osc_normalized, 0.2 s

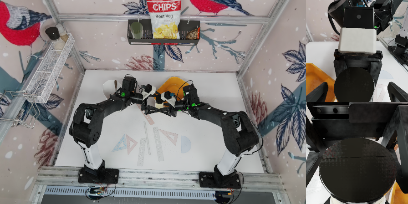R 336 2 160, 12 93 -34, 99 -13 0, 42. L 335 6 203, -9 -98 -18, -100 9 2, 88. Camera -173 17 969, 55 2 -83, 3 -100 -1

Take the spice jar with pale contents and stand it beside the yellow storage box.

[-0.004, -0.091, 0.002, 0.003, -0.001, 0.007, 1.00, 0.014, 0.148, 0.082, 0.142, -0.016, -0.010, -1.00]
